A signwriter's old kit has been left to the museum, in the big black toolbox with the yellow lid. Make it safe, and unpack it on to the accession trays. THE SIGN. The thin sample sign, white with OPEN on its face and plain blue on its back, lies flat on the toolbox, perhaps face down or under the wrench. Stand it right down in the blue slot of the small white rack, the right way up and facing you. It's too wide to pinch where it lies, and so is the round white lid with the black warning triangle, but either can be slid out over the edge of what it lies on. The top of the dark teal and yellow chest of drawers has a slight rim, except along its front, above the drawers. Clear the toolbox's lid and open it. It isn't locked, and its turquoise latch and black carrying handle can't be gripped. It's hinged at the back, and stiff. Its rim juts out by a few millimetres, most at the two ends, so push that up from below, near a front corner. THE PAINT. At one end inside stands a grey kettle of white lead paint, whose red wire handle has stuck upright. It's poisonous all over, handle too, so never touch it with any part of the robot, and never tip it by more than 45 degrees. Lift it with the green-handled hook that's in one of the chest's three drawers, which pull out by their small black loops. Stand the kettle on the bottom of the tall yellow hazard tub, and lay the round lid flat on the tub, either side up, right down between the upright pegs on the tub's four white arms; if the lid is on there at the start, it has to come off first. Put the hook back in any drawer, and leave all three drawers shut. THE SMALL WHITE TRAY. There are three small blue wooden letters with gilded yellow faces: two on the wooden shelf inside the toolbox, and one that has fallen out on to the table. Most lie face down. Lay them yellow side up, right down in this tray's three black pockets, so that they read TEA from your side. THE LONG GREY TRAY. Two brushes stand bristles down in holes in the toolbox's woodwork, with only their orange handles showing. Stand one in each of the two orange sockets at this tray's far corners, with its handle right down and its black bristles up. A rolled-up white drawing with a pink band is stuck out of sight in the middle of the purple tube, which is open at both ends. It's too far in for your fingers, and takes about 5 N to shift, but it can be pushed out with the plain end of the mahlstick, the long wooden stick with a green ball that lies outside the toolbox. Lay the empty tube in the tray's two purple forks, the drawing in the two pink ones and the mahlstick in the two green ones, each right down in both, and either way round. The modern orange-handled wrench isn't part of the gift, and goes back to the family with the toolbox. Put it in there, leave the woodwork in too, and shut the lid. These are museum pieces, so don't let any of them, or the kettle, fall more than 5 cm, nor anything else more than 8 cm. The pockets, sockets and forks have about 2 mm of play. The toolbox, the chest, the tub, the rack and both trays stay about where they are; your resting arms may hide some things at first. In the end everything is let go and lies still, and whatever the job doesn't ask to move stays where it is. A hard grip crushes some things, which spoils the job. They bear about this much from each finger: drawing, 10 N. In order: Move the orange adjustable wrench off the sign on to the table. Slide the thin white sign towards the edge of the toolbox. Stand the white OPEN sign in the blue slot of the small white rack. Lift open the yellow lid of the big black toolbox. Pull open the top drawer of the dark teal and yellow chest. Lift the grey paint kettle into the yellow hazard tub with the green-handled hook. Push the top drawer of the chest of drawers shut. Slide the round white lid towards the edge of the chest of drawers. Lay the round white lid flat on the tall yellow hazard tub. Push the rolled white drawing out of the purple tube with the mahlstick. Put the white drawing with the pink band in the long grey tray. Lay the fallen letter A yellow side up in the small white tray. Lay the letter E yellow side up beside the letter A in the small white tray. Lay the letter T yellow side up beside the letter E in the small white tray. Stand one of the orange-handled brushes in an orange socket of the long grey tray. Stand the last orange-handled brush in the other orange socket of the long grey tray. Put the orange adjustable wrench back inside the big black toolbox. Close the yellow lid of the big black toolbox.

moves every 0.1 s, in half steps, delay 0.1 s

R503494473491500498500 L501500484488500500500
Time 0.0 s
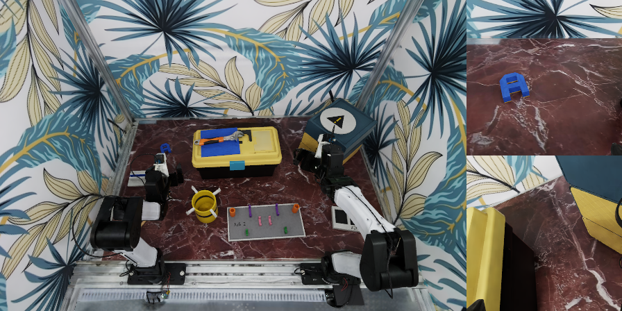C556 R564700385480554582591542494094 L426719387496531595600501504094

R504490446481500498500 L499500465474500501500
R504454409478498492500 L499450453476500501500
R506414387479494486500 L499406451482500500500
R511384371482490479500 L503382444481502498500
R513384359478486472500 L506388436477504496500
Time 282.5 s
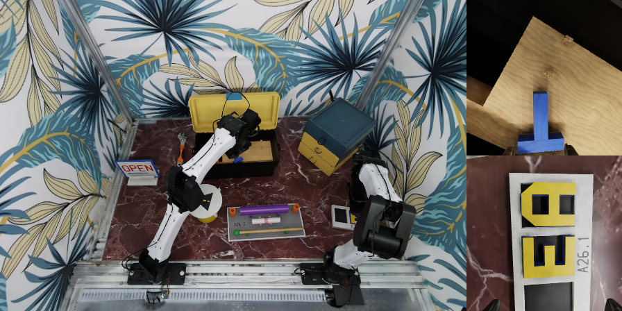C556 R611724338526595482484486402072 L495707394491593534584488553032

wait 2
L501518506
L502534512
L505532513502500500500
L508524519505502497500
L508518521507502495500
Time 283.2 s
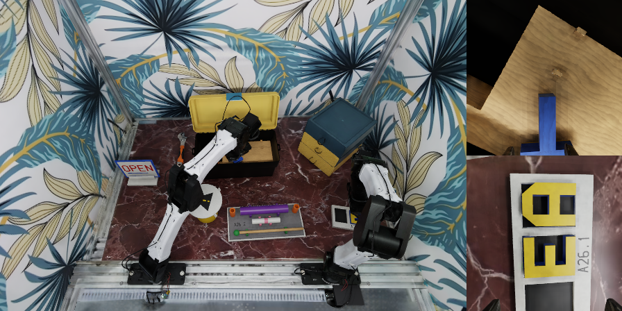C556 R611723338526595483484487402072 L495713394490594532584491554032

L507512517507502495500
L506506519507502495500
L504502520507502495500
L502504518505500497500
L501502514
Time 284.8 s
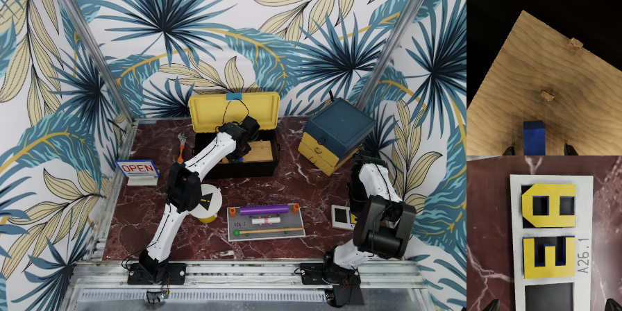C556 R611723338527595483484486402072 L496719398492593536584487553032

L500504498
L500504498
L500504498
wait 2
L500504498
L500504498498500500494
L498506498498500500494
L500506498498500500488
L500504500498500500488
L502502500500500500488
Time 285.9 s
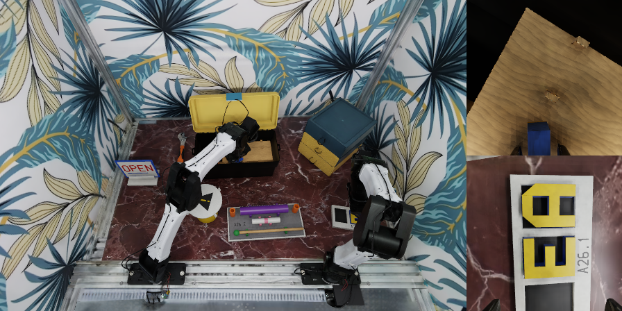C556 R611723338527595483484486402072 L495720397490593534584489553017

L505500503500500498490
L507500505502500498492
L507500505502500498493
L507500505502500498495
L507500505502500498495
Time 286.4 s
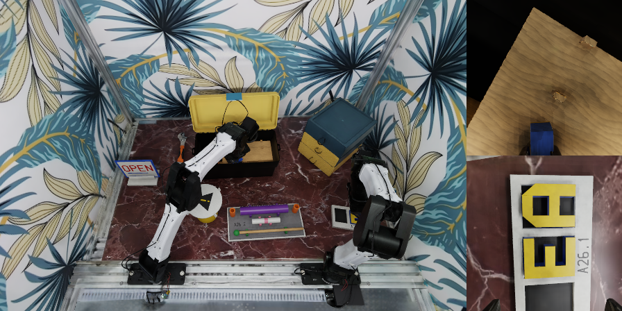C556 R611723338527595483484486402072 L494720397490594534584490553013

L507500505502500498504
L505500505
L501502506
L499502504
L499502504
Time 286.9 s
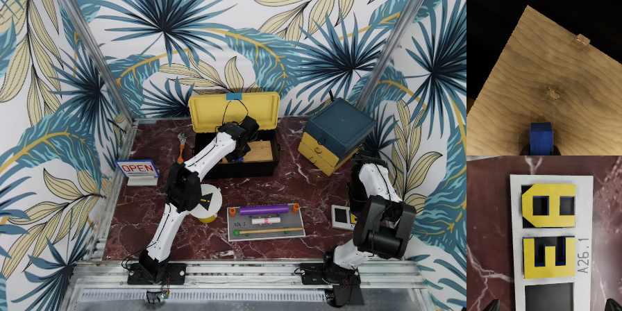C556 R611723338527595483484486402072 L495719397492594534584488553013

L498504502
L498504502
L496502501
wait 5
R485484505513484504500 L492492491497500505500
R468468512525468505500 L489484484495500505500
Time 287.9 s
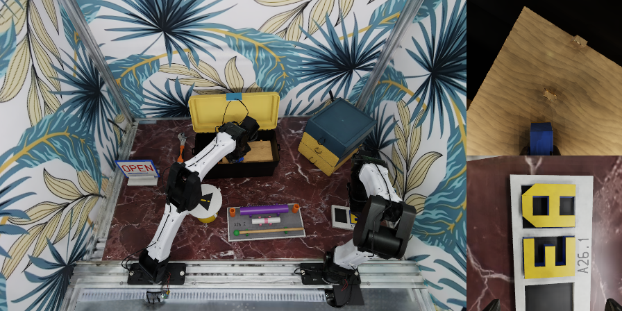C556 R611723338527595483484487402072 L495720398492593535584488553012

R444440515546448505500 L495460485498500502500
R423424513556436507500 L499438486502498500500
R415418513563430508506 L509414476504502491500
R412418517563426508506 L517406460503504485500
R408422520562424506500 L537404431489514465500
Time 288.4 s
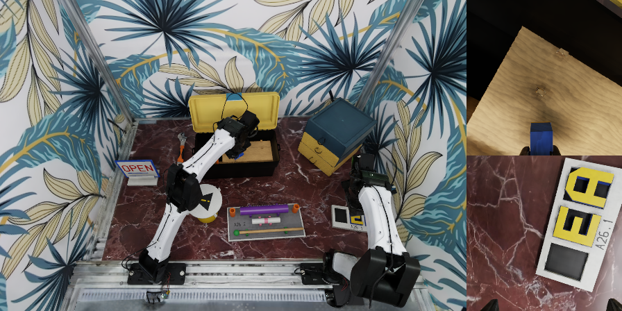C556 R601708340527593523514519403076 L496712398493593537584486553012

R405420523562420506500 L563378414481522445500
R401414526566420505500 L571350417482524428500
R400408528570418504500 L571338425485526423500
R396402529572416504500 L577342417479530416500
R393394527576414501500 L587346405472536412500
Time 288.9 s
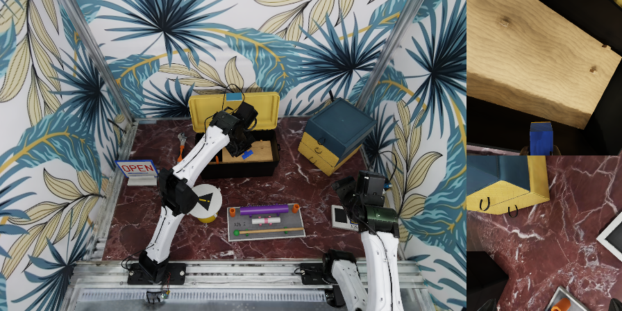C556 R586690341506574567551555434078 L506695388524593528581465546012

R395386527580414501500 L592348398467540407500
R396380523582416500500 L593342394465542403500
R400372518585418497500 L607310393466546389500
R398364512589418497500 L620278395469550374500
R401362505593418494500 L606282397472548379500
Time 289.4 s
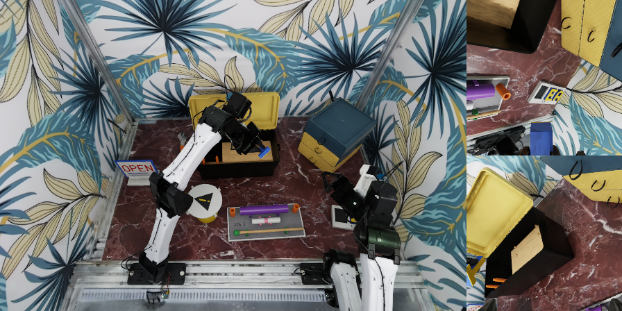C556 R570672343471540587567574488078 L523674374571571502563436543012

R404358497595420494500 L588294401478546390500
R404362490594422492500 L565334406483540414500
R405366484592424490500 L547368409489536433500
R418402490570434494500 L523394430497528454500
R433434493552444496500 L504410450504520467500
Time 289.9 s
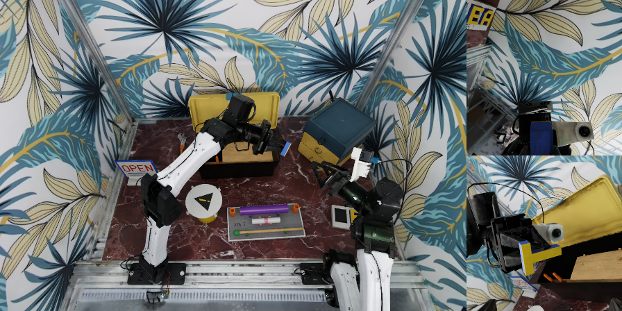C556 R555651346437501577559565548078 L539657363594529481535421551012

R457460488536464497500 L493418465507516474500
R472472481528476497500 L487430466508514480500
R483478477522484496500 L485438466509512484500
R486484478517488495500 L485442466509512484500
R488492482513490495500 L486448470507510486500
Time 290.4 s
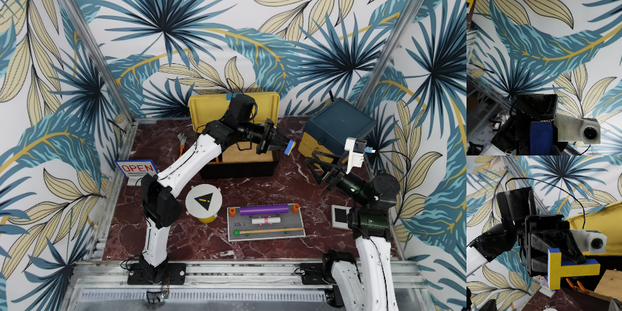C556 R549645347424491565550557566078 L540651360595520477530419550012

R491494484511492496500 L490464480506506491500
R491496485511492496500 L496486491503504495500
R494498491507496496500 L502506500
R497500496 L505514503
L505514505
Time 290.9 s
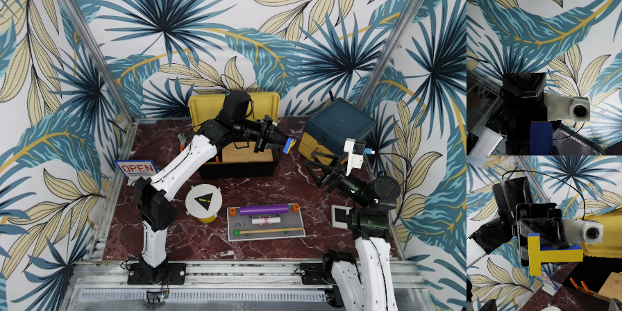C556 R548644345422489562548553570078 L539644357595516474527415546012

L503512505
L503512505
L503512505
L505512505
L503510505
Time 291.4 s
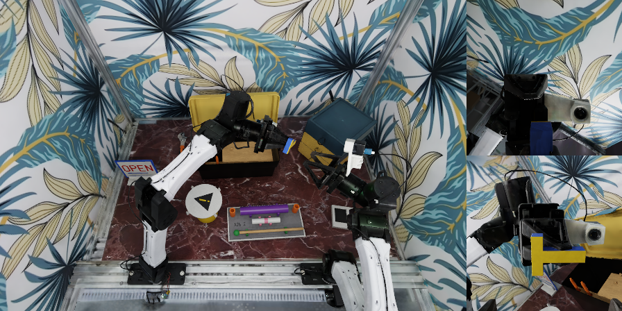C556 R548644345422489561548552571078 L539644357595516474527415546012

L503510505
L503510505
R490500520498504502500 L503510504
R479500539498506502500 L503508504
R483500538498508502500 L503506504
R487494545498512502500
R487484539504512501500
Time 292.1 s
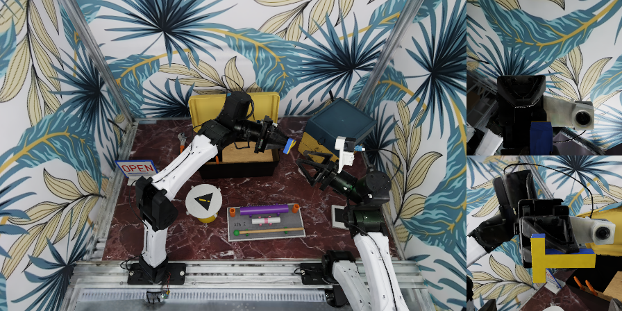C556 R544647349421491561547555569078 L539646358595516474527416547012

R488478531504510501500
R489474529506508501500 L500496498
R492468524508510500500 L500496498
R491468518511506502500 L500496498
R496468513511506502500 L500496498
